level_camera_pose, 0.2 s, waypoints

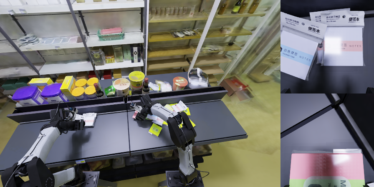R -16 800 458, -43 87 24, 39 -6 92, 76. L -443 740 351, -1 86 50, 100 -1 4, 87. Camera 854, -1 76 65, 100 1 0
R496700364457587524539494592076 L389685338499586550600499504087

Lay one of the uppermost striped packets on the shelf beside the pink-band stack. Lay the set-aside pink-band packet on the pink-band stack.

R496694365456585527540492591035 L386678336500584554600500502090
